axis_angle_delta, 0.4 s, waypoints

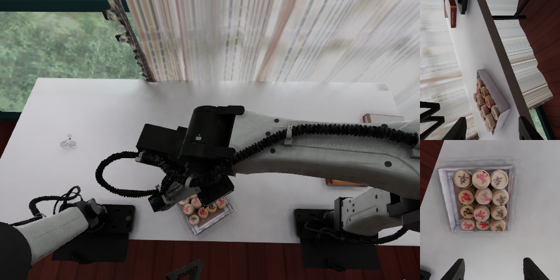R 72 20 128, 1 4 -100, 85 53 3, 56. L -105 42 65, 67 -59 -46, -34 31 -89, 51. Camera -38 2 614, 41 2 -91, 2 -100 -1

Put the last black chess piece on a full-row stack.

right position: 0.0 -2.1 0.0; rotation: -0.94 0.18 0.29 2.7; gripper: 5.6
left position: 0.0 0.0 0.0; rotation: -0.11 -0.99 0.13 0.1; gripper: 5.2
